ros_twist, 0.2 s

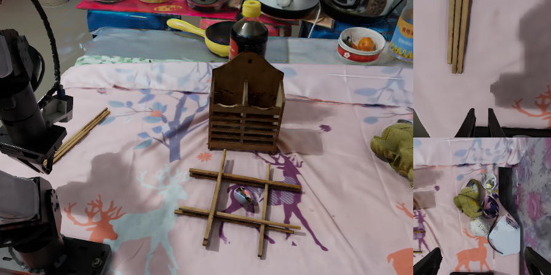R 278 -354 297, 43 0 -90, 1 -100 0, 93. L 136 375 61, 4 8 -100, -7 -99 -8, 17. Camera -238 1 554, 71 14 -69, 19 -98 0

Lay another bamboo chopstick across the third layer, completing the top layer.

right_twist: {linear: {x: 0.000, y: 0.000, z: 0.000}, angular: {x: 0.00, y: 0.00, z: 0.00}}
right_gripper: {position: 0.093}
left_twist: {linear: {x: -0.005, y: 0.179, z: -0.069}, angular: {x: -0.19, y: 0.29, z: -0.14}}
left_gripper: {position: 0.017}
